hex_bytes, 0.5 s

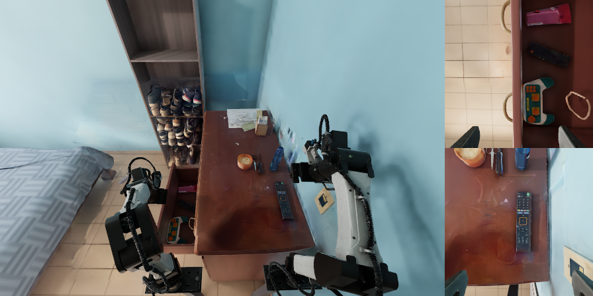R 310 534 372, -2 89 45, 100 2 -1, 94. L -318 767 405, -3 93 36, 100 3 0, 71. Camera 839, 0 72 70, 100 0 0

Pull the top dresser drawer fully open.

8008008008008008000007187C3AF88227C4811425
